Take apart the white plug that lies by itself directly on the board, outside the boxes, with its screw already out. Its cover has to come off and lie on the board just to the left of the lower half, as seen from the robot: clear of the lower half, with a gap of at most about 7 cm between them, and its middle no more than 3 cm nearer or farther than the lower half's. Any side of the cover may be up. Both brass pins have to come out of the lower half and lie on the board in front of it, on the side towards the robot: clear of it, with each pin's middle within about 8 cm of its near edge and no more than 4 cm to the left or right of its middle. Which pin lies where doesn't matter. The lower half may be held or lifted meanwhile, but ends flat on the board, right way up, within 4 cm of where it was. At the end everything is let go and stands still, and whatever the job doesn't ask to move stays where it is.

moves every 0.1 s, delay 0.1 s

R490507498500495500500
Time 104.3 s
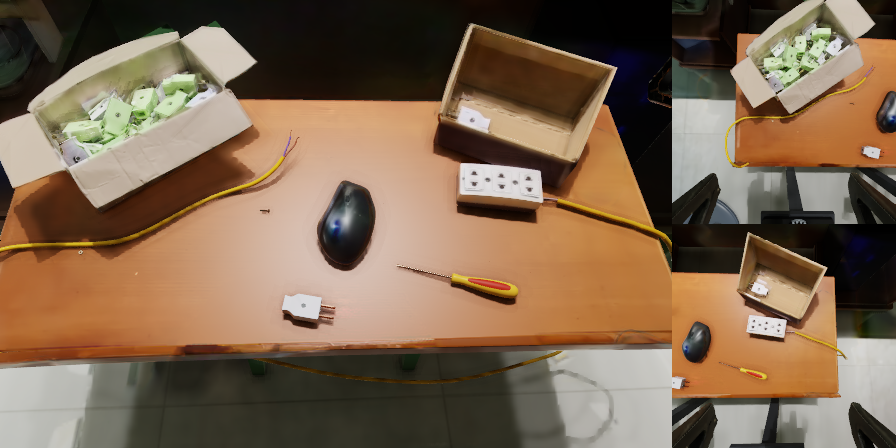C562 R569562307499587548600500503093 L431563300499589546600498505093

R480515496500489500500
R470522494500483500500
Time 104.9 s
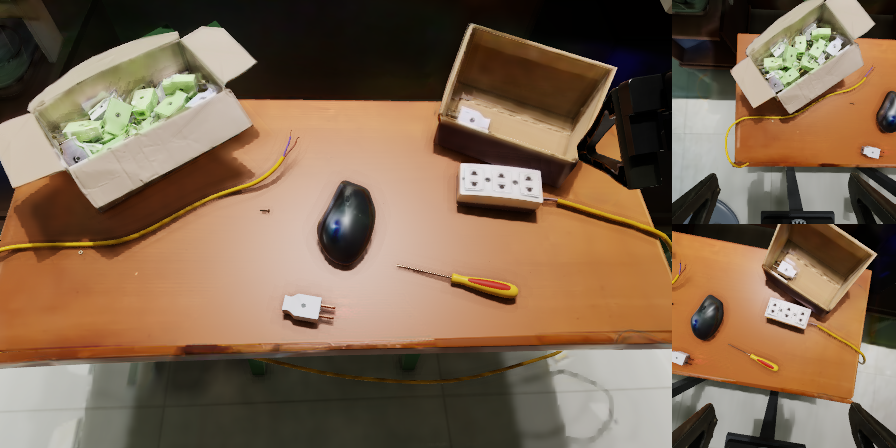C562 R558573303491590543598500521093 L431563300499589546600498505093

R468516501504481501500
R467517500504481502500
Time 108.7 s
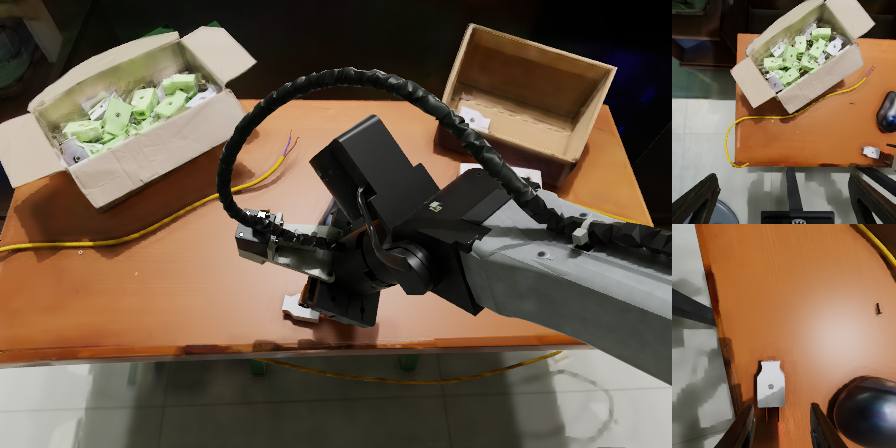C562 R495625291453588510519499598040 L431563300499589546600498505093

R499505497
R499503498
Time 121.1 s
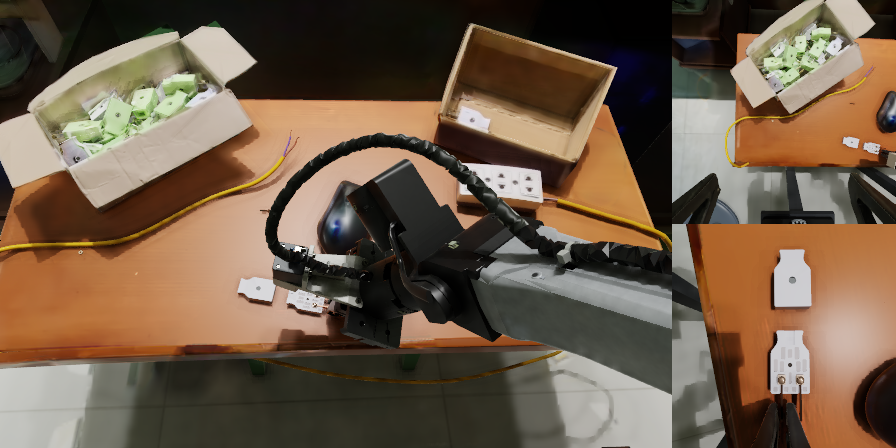C562 R502636289453588508518500598008 L431563300499589546600498505093

hold
hold
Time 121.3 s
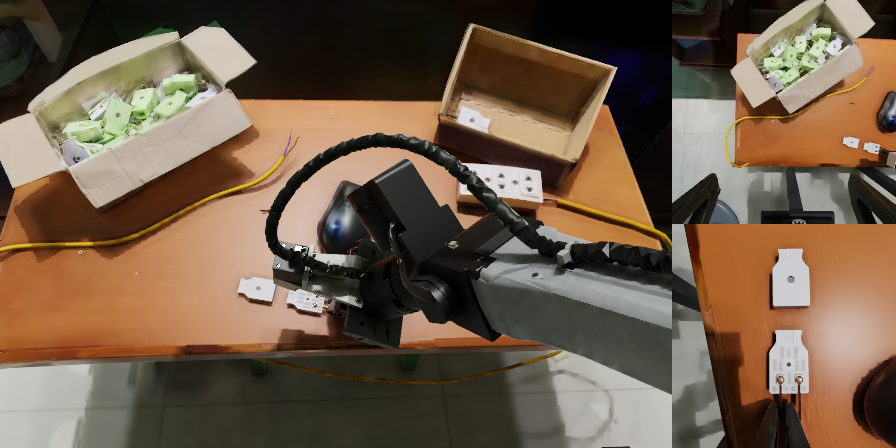C562 R502636289453588509519500598008 L431563300499589546600498505093

R500500500500501500492
R500500500500500500492
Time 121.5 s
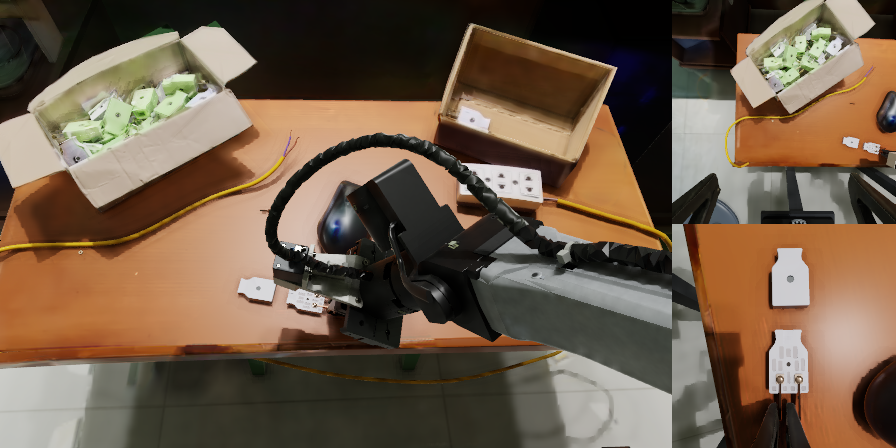C562 R502636289453588509519500598004 L431563300499589546600498505093

hold
hold
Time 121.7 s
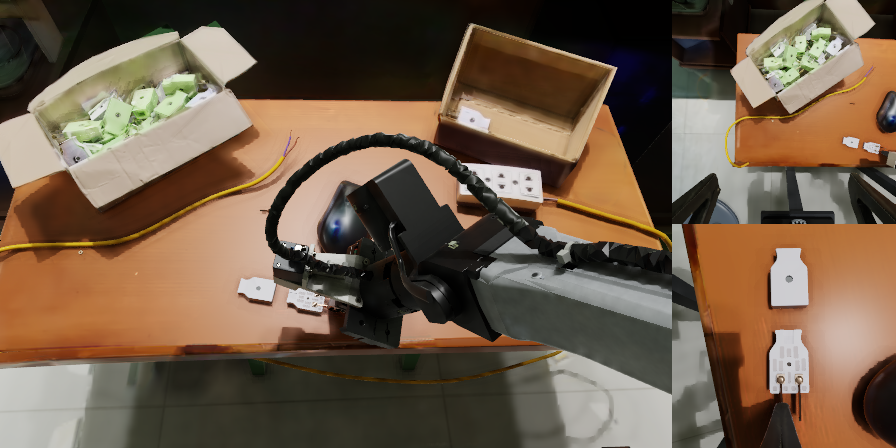C562 R502636289453588509519500598000 L431563300499589546600498505093

hold
R500494499
R500488499
R500479499
R500470500
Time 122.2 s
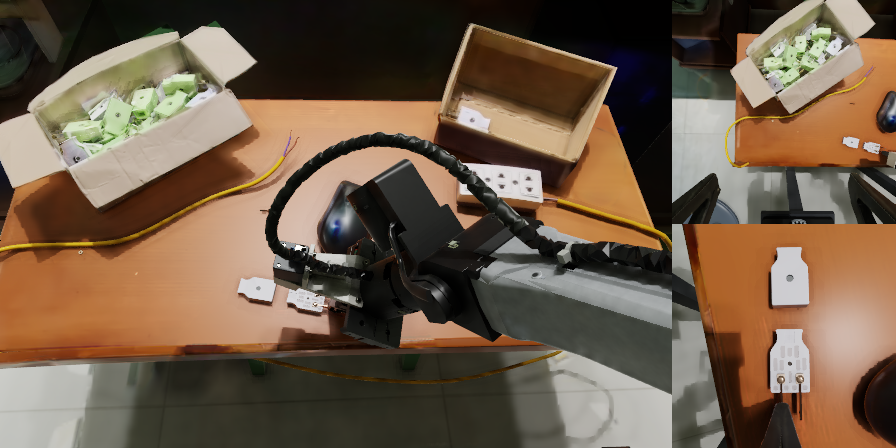C562 R503636289453588508519501598000 L431563300499589546600498505093

R490467498
R483470493
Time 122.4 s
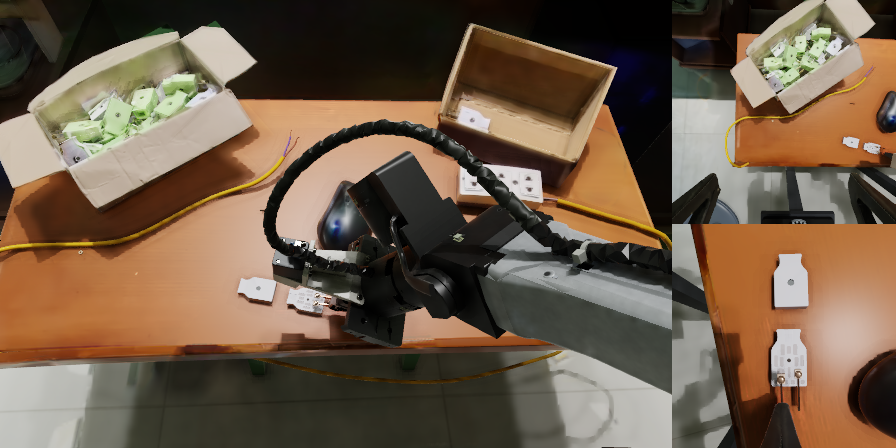C562 R502632289453588509519501598000 L431563300499589546600498505093

R477487487
R477500487
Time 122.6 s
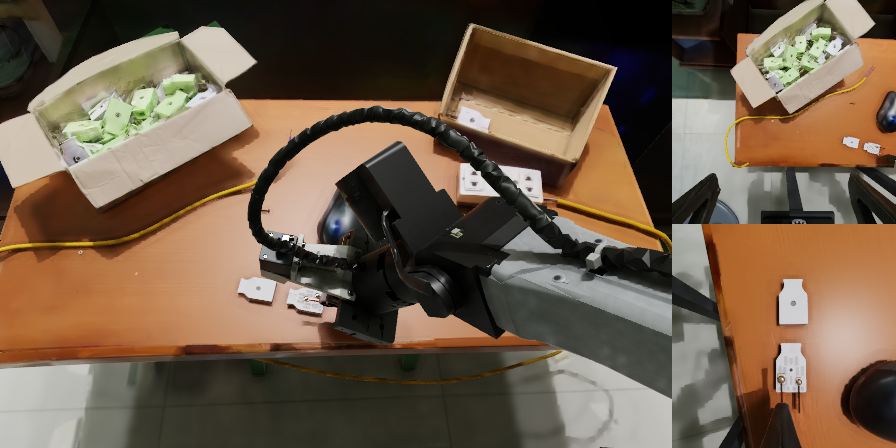C562 R499629287453588508518500598000 L431563300499589546600498505093

R479506491
R480508496500503501500
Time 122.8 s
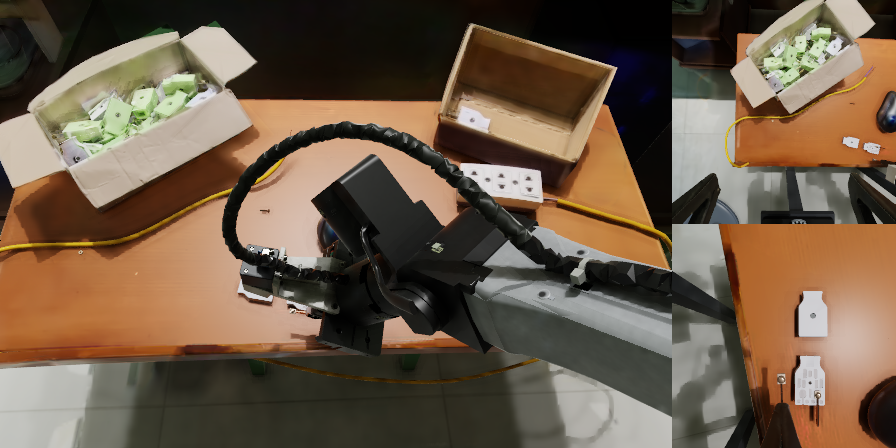C562 R496629284453588507516501599000 L431563300499589546600498505093

R486504500501503501500
R491505503502503502500
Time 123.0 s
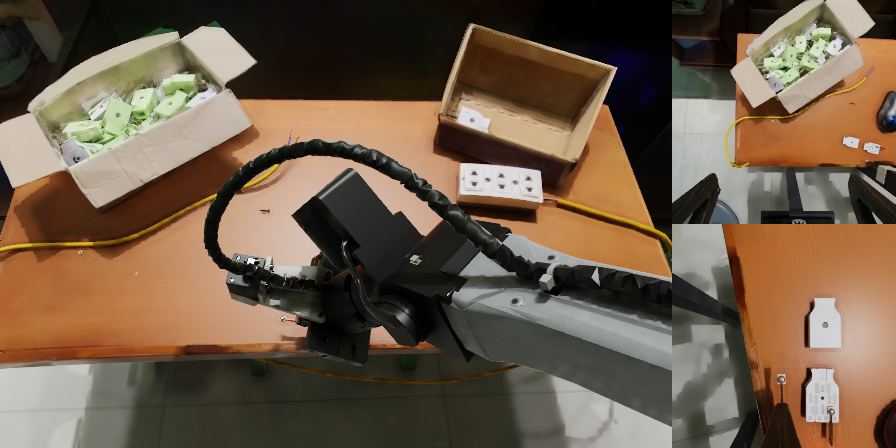C562 R493631283454588506517502599000 L431563300499589546600498505093

R494506504502502502500
R496509503
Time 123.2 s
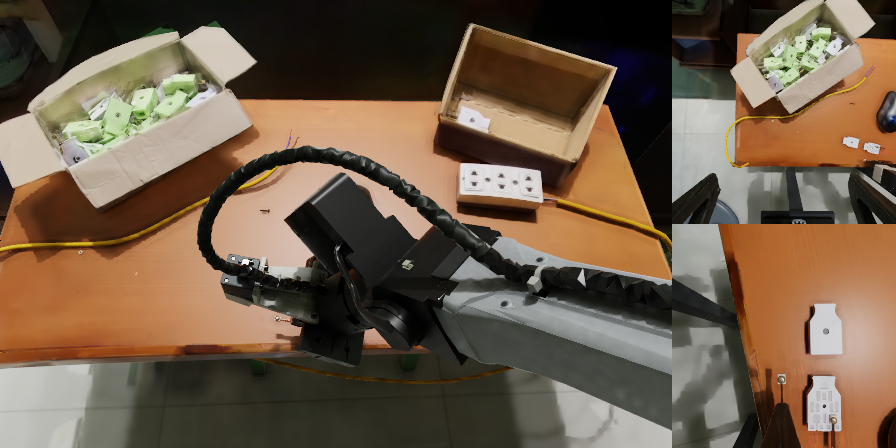C562 R492632283453588508518501598000 L431563300499589546600498505093

R496509501
R495508501
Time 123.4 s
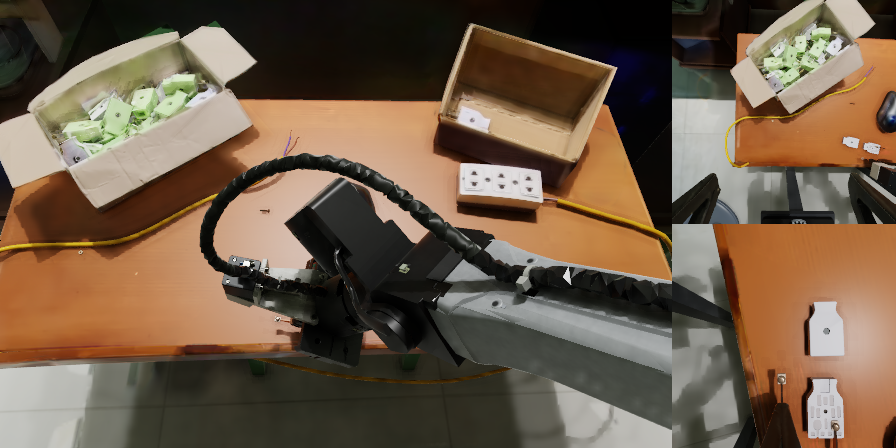C562 R492634283453588508519501598000 L431563300499589546600498505093

R495507501
R495507501
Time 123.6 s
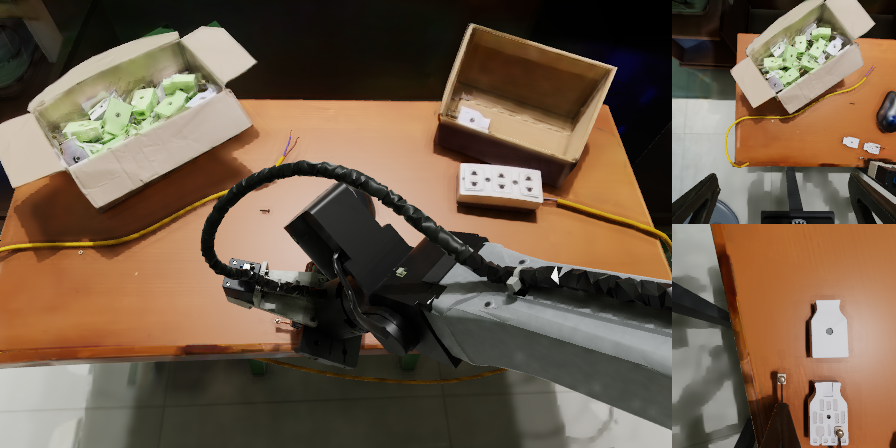C562 R492635283453588508519501598000 L431563300499589546600498505093

R496505501
R496502501
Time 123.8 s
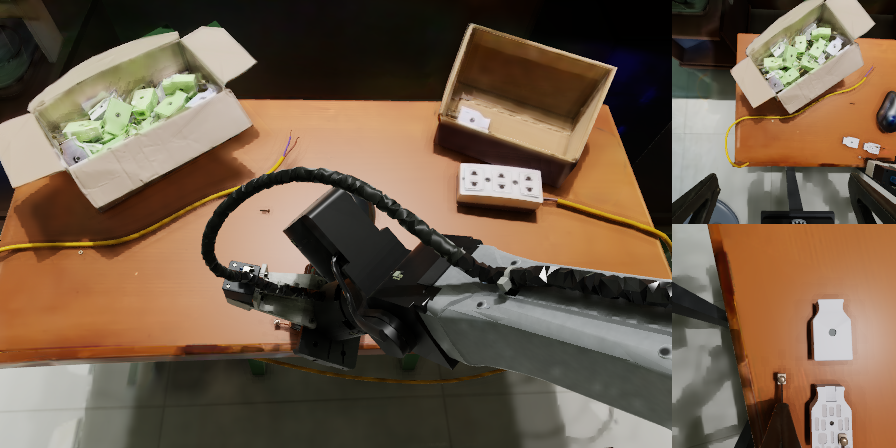C562 R491637283453588508519501598000 L431563300499589546600498505093

R497500501
R497500501
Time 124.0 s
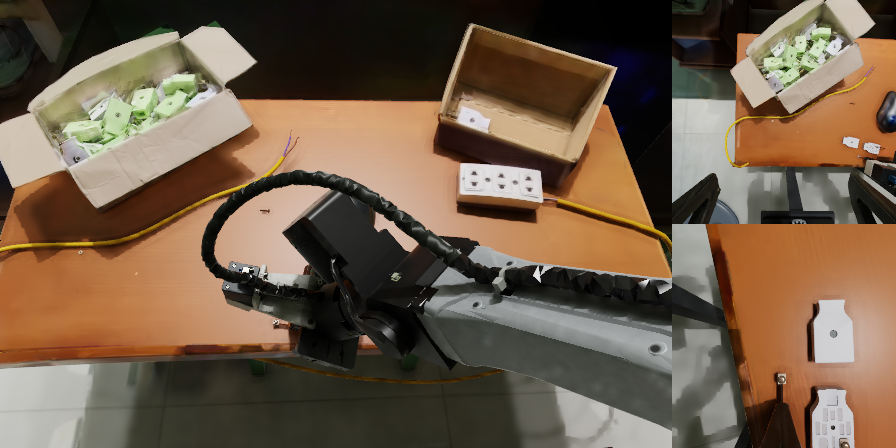C562 R491637284453588508519501598000 L431563300499589546600498505093

hold
hold
